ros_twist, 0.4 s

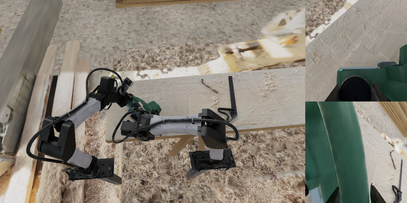R 217 -18 159, 76 -22 -61, 27 -74 62, 38. L 358 111 124, 44 -55 -71, -76 -65 2, 42. Camera -152 -4 932, 50 -2 -87, -7 -100 -2

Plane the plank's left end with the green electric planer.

right_twist: {linear: {x: -0.009, y: -0.005, z: -0.119}, angular: {x: -0.08, y: 0.08, z: -0.01}}
right_gripper: {position: 0.028}
left_twist: {linear: {x: -0.015, y: 0.012, z: -0.128}, angular: {x: 0.07, y: 0.13, z: 0.01}}
left_gripper: {position: 0.000}
